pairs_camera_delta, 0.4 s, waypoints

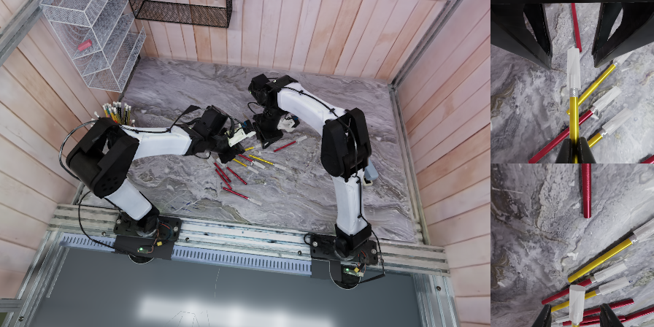R 59 -76 915, -16 52 84, 37 82 -44, 34. L -15 -46 907, 63 13 77, 37 82 -44, 7. Camera 850, 2 -47 -88

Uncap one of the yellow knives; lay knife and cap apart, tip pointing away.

R: position x=-5 y=+6 z=+16 rotation rx=-0.2 ry=+0.2 rz=-0.1 grip=-34 | L: position x=+0 y=-1 z=+0 rotation rx=+0.2 ry=+0.0 rz=+0.1 grip=-7
